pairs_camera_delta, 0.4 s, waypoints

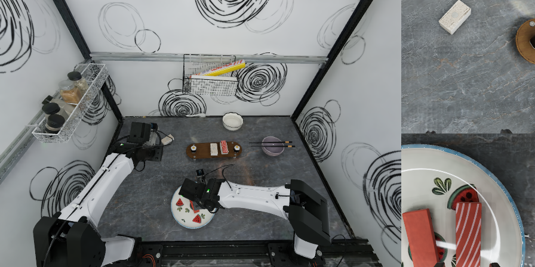R 13 279 730, -8 35 93, 97 -17 15, 36. L -194 78 735, 7 9 99, 99 12 -8, 49. Camera 800, 1 -64 -77

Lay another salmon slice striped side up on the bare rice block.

R: position x=-2 y=+16 z=+25 rotation rx=+0.1 ry=-0.5 rz=+0.4 grip=+1 | L: grip=+1
